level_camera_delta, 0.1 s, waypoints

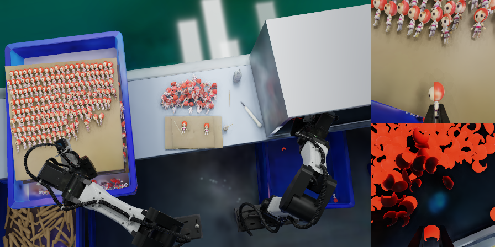R 416 1380 334, 11 85 52, 97 1 -22, 17. L -332 1255 169, -18 86 48, 90 -6 43, 5. Camera 1413, 0 97 23, 100 0 0

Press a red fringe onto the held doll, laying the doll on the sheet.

R501497502502500500498 L499500500500501500495
